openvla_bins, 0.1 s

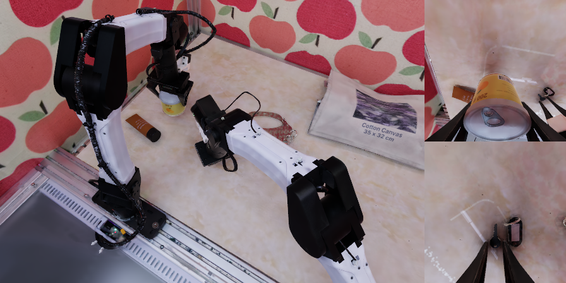R 1 42 791, -13 29 95, 90 -36 23, 24. L -118 -127 807, 1 56 83, 93 30 -22, 74. Camera 696, -1 -56 -83

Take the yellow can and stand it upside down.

131 124 123 129 124 131 65 128 128 128 128 128 128 91
